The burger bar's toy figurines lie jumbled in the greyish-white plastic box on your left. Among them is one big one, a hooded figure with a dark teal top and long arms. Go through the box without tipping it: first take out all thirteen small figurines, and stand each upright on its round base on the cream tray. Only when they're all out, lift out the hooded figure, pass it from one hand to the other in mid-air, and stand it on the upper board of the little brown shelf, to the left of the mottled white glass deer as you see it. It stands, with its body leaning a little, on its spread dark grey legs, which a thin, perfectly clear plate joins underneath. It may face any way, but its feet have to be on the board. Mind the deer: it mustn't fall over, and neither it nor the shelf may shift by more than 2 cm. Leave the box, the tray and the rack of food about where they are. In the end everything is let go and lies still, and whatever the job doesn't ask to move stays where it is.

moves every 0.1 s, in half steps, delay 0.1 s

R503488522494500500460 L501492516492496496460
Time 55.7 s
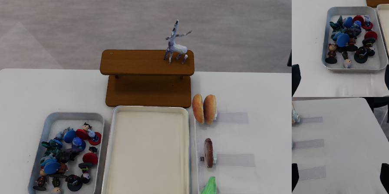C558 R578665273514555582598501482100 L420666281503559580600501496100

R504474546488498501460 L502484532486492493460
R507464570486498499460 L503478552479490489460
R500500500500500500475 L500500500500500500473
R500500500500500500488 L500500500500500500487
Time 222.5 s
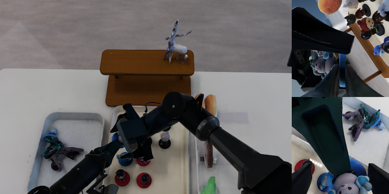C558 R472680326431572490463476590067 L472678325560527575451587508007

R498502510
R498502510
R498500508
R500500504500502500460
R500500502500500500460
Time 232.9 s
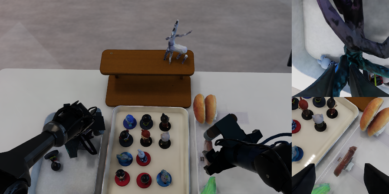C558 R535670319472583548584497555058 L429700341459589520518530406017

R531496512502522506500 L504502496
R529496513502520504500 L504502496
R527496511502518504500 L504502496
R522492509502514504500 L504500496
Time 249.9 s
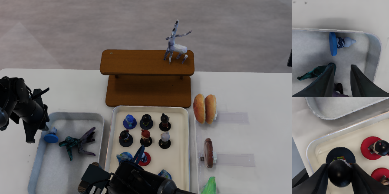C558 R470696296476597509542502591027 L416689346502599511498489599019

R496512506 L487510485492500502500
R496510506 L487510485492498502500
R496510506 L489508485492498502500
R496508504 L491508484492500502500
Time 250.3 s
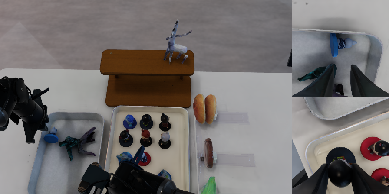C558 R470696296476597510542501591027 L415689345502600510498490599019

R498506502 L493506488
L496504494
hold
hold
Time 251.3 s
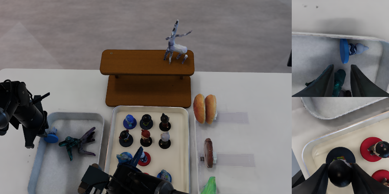C558 R470699296479597511542500591027 L414694342501600504498496600019

R508534496498500494490 L501558514
R504526498 L501548514
R500516500 L501530514
R498508502 L501520514
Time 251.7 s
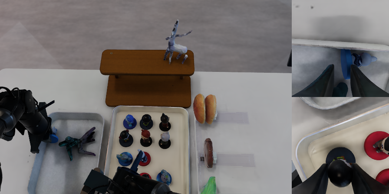C558 R471705295482598509543499590027 L414703342501600504498496600019

R500504502 L502520508
L502518504
R500500502500500500516 L502512504500502500481
R500500502500500500516 L502508504500502500481
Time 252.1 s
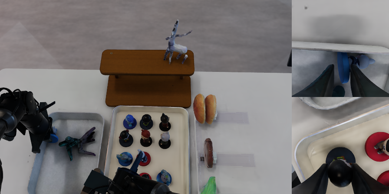C558 R471705296482598510543499590027 L414704344501600506498494600014

R500500502500500500513 L502508500498502500492
L502508500498502500493
L502506500498500500493
L500506498
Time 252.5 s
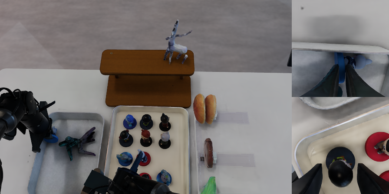C558 R471705296482598510543499590041 L414704344501600506498494600008

L500506500
R502492500 L500494498
R502486500 L500484498
R504472498 L500462498
R506456496 L500440496
R510442496 L502416498502502498493
R512434497498500502500 L506400500508504498493
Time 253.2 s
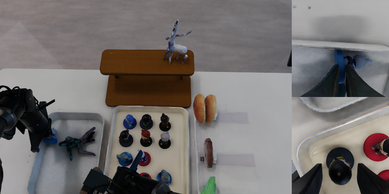C558 R470702296481598510543499590041 L414702343501600502498498600008

R512436503492496504527 L520406493513514489493
R510442507488494509527 L531422486515522481493
R507450516483490515514 L543438480519530475493
R505458522479488521500 L549450474521532471493
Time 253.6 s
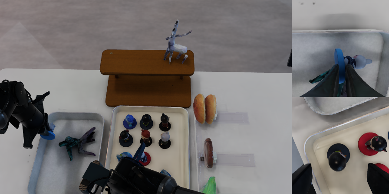C558 R472694297478597506541503591067 L416691341507600505508494600008

R505462524479486525500 L553456469523534471493
R503462522479486527500 L555458473527534471493
R501460522483484529500 L555460475529532473493
R501460520485484529500 L555460479533532472493
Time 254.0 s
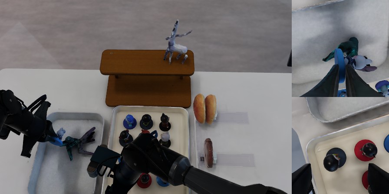C558 R472690302466594494534518592067 L424688334524597508526485596008

R501460520488484531500 L555462479535530474493
R499460520488486533500 L555462479537530474493
R499460520490486535500 L555464479539530476493
R499460520492486534500 L555466479539528476493
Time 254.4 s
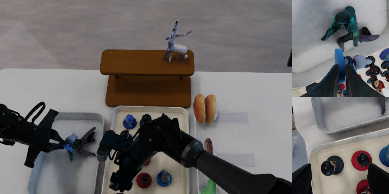C558 R472685307451586486524529593067 L433685328540590515539468586008

R499464518494486534500 L557468479541528478493
R501468516494486534500 L557470477541526478493
R501472514494488534500 L557472477543526480493
R501478512494488532500 L559476475545526480493
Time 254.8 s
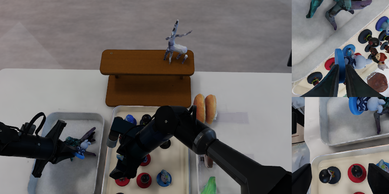C558 R471680312436574482513534593067 L442684322555581520548450572008

R496486506495490524500 L559478475545524482493
R492494498495490518500 L555480477543522484493
R494496492495492512500 L543480488535516488493
R493500488494494506500 L536480492530514493493
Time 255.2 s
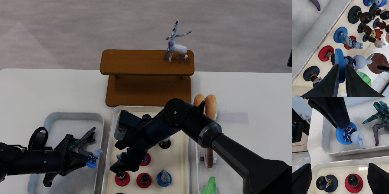C558 R471678315427566479505535593067 L450684316565571526551433554008

R495502486494494504500 L532482492526512493493
R495502486494494502500 L530482493524510493493
R495502486494494502500 L526482495522508495493
R495500486494496502500 L522482499520506495493
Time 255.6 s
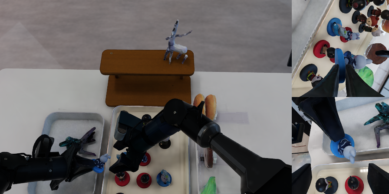C558 R470679315427565478504536593067 L455685313570566527553427543008

R495496488496496502500 L518482501518504495493
R495496488496496502500 L516482501518504495493
R495496488496494502500 L516482499518504495493
R493496488496494502500 L518482499518504495493
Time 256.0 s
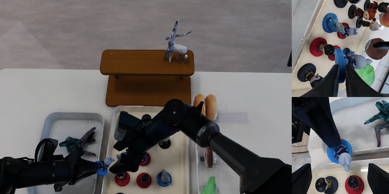C558 R470680315427565478504537593067 L457686311572564528553424537008

R493494488496494502500 L514482501514502497493
R495492486496496502500 L508480506512500497493
R495492486496496502500 L504480508510498498493
R495492486496496502500 L504480508510498498493
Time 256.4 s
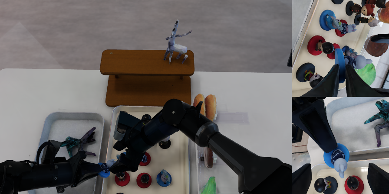C558 R470680315427565477504537593067 L459686310573563528554423534008

R497492486 L504480508508498498493
R498494492 L502480510508498498493
R498496496 L502484508506498498493
R500496498 L502488506
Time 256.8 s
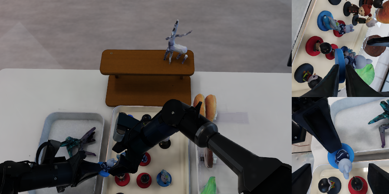C558 R469680314427564475502539592067 L459685311573562530553422532008

L502490506
L500494504
L500496504
hold
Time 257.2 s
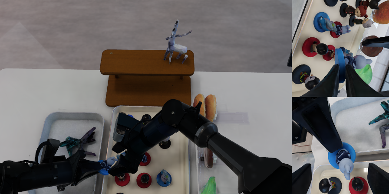C558 R469680314427564475502539592067 L459683311573561531552421531008

hold
hold
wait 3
R492512498501496512500
R484522499499492524500
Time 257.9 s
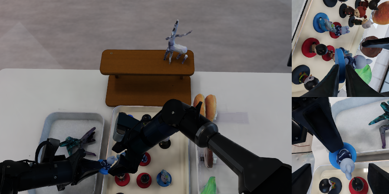C558 R469679313427563475501538592067 L460683312573561531552421531008

R474534499499490530500
R468546502500490532500
R468544502499496520500
R468538500500500510500
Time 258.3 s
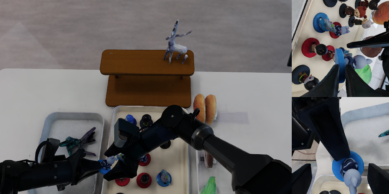C558 R464683311419550469488538592067 L460683312573561531552421531008

R476526501
R480522501
R490518502
R494514506
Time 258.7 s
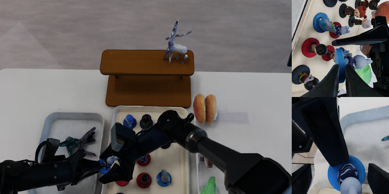C558 R461686310418547469487538592067 L460683312573561531552421531008

R496512508500502498460
R498512508500502498460
R498512506500502498460
R498508498498500500460
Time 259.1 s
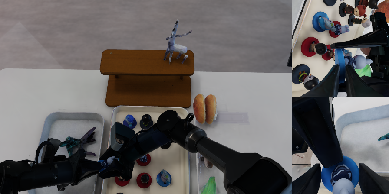C558 R460687312417548470488537592044 L460683311574560531552421531008

R498508498498500500460
R498508498498500500460
R498506498 L498500500500500500514
R500506498 L498500500500500500514
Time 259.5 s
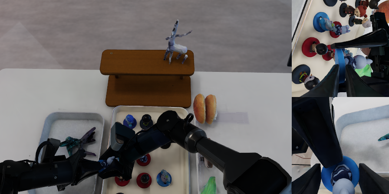C558 R460687312417548470488537592044 L460683311573561531553421531009

R500504498 L500500500500500500510
hold
R502496504
R502496504
R504498504 L490492497
R504500504 L482486491
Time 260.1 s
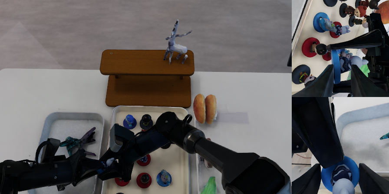C558 R460688311418548469488538592044 L459683312573561531552421531020

R506502504 L465476488498496498500
R508502504 L457472482494496496500
R518506501502500494490 L453484490488486495500
R526508501503502488490 L454498498484476491500
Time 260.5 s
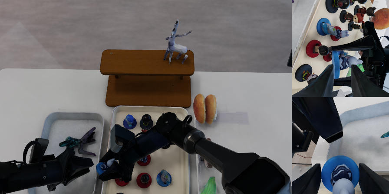C558 R460689311418548469488539591044 L453680312572560535550421535020

R538512494505504476490 L454512508479468487515
R548514490506506468490 L457518512477466485515
R554518489510508461490 L459522512473466481508
R556520489512508461490 L459524516473464479500
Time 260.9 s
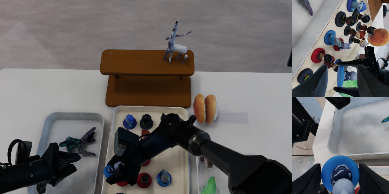C558 R467690309424558470494540592044 L444680314568560543538422549035

R553520485514508461490 L457524518473462477500
R553522483514510461490 L457524518473462477500
R555522483516510463490 L453526520473462477500
R557520485518510463490 L451526522475462477500
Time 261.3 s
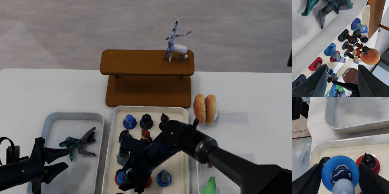C558 R476693305438575476506535593044 L436683318564559549518427566035

R559520485522510465490 L447526527475462477500
R559520487524510465490 L443524529477462477500
R559520487526510467490 L441524531477462475500
R561518487526510469490 L439524531479462475500
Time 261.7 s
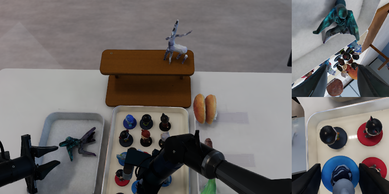C558 R486697300454588484516525595044 L427687322560559554494436576035

R540510496521506479490 L459518522485474483500
R536510498521504483490 L465516520487478485500
R532512500521502487490 L469516518487480487500
R534514498521502487490 L469518518487480485500
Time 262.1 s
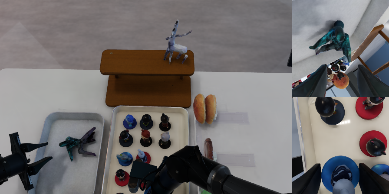C558 R494700296467594494522514597044 L420690326557558558477443579035

R522508503518502491490 L477514511489486489500
R512508505514502495490 L488514507492492490500
R506510508512500497490 L496514504494496492500
R506512508512500497490 L500514502494498494500
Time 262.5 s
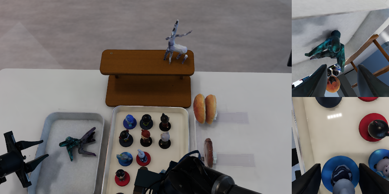C558 R499702295474596500524507597044 L416692328556558559468449580035

R504510508512498497490 L502512502494498494500
R504510508512500499490 L502512502494498494500
R500504508510500502490 L502510500496498494500
R496506508508498502490 L504510500496500494500
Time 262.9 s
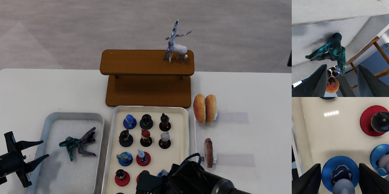C558 R501705294476597502524504597044 L416693329556558559466451581035

R495506510508498504490 L508510500496500494500
R495504510506498504490 L508508498
R495504510506498502490 L508506498
R495502510506498502490 L508506498
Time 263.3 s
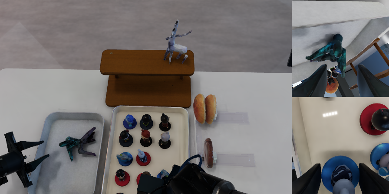C558 R501706294476597503524503597044 L416694329557558559465452581035

R495500510506498502490 L508506498
R494500508 L508506498
R494502508 L506504498
R496502508 L504504498
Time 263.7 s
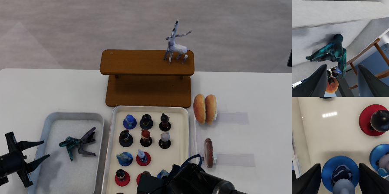C558 R500706295475597504524502597044 L416694329557558558465453581035

R498502504 L504502498
L504502498
hold
hold
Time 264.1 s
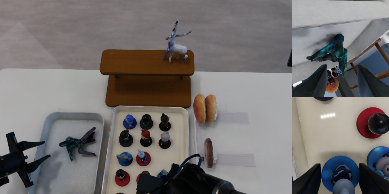C558 R500706295475597505523501597044 L417695329558558558465454581035

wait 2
R500516498
R500530496498500498490
R500538496
R500538496
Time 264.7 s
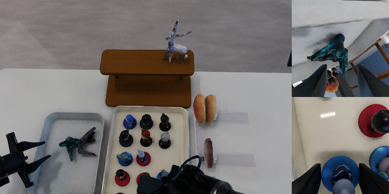C558 R500709295476597505524501597044 L417695329558558558465454581035

R498526498
R496516498
R496506500
hold
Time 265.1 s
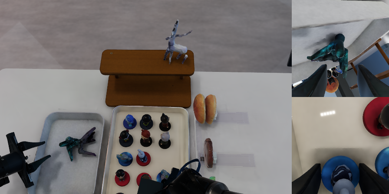C558 R501713295477597505523500597044 L417695329558558558465454581035

hold
hold
hold
hold
R500500498500500500516
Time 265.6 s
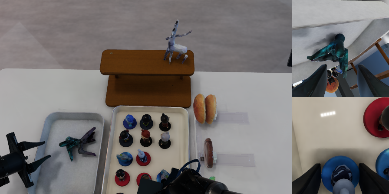C558 R500713295476597505523501597044 L417695329558558558465454581035

R500500500500500500516
R500500500500500500513
hold
hold
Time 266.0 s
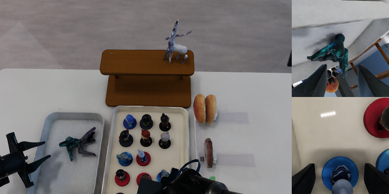C558 R500713295476597505523501597058 L417695329558558558465454581035

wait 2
R504488498
R504478498
R510454498
R514432497
R524412505504508504500
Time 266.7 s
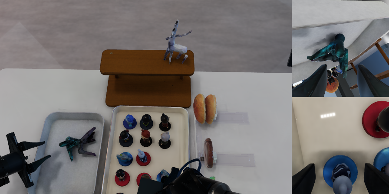C558 R500710294475597505523501597058 L417695329558558558465454581035

R533400514508516510500
R547396526513526515500
R556400533515534517500
R562408537515538519500
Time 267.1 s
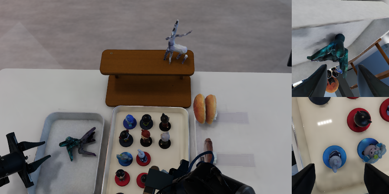C558 R505694297469594512531498595058 L417695329558558558465454581035

R566416537515538519500
R568424537515540517500
R568430537513540517500
R570438539511542515500
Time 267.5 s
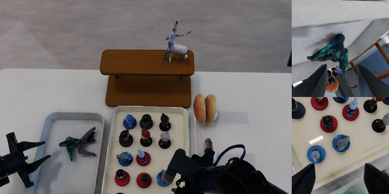C558 R514680303462588528551494586058 L417695329558558558465454581035

R570444541511544515500
R572454540507546514500
R574460542505546512500
R574472542502546510500
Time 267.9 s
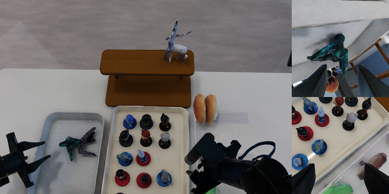C558 R524672310463583542571496571058 L417695329558558558465454581035

R568480539502542508500
R554484529500532506500
R545490526500528504500
R539492522500524504500
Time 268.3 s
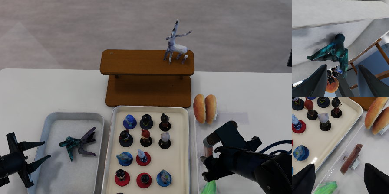C558 R534670315470582549584499554058 L417695329558558558465454581035

R535492520500522502500
R529494519500518502500
R525494517500514502500
R521494517500512500500
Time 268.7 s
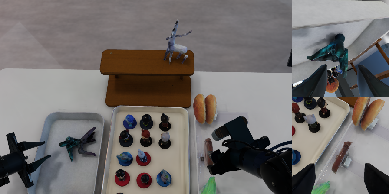C558 R538670318474582551589501545058 L417695329558558558465454581035

R519496515500512500500
R519496515500512502500
R521498515500512500500
R517498513500510500500
